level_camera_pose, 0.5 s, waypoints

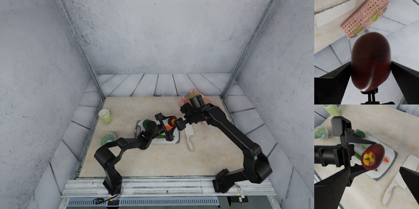R 137 648 436, -49 79 38, 76 17 63, 86. L 98 710 465, 80 10 59, -43 -60 68, 64. Camera 902, 0 76 66, 100 1 0
R534662359451579538576517563086 L524678366580510559457440568064

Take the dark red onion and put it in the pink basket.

R525676367451579538576517562086 L524678366580510559457440568059
